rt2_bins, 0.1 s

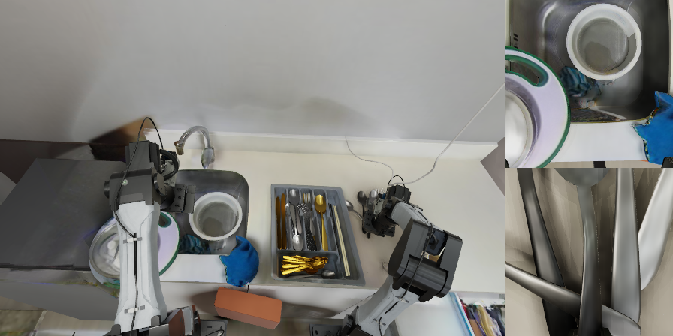R 353 -383 17, 23 -6 -97, -30 -95 -1, 14. L 274 277 293, 43 -1 -90, 0 -100 1, 92. Camera -69 72 877, 63 0 -78, 3 -100 3

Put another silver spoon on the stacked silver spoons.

0 129 128 129 128 127 128 255 128 128 128 128 128 128 0
